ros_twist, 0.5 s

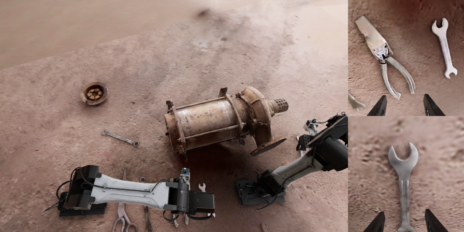R 153 -630 30, -1 1 -100, -27 -96 -1, 55. L -46 -38 89, 3 -9 -100, -22 -97 8, 52. Camera -109 -7 864, 50 -2 -86, -6 -100 -1

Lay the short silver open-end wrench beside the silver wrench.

right_twist: {linear: {x: -0.001, y: 0.001, z: -0.021}, angular: {x: 0.00, y: 0.00, z: 0.00}}
right_gripper: {position: 0.057}
left_twist: {linear: {x: 0.037, y: 0.124, z: 0.002}, angular: {x: 0.06, y: -0.08, z: -0.49}}
left_gripper: {position: 0.053}
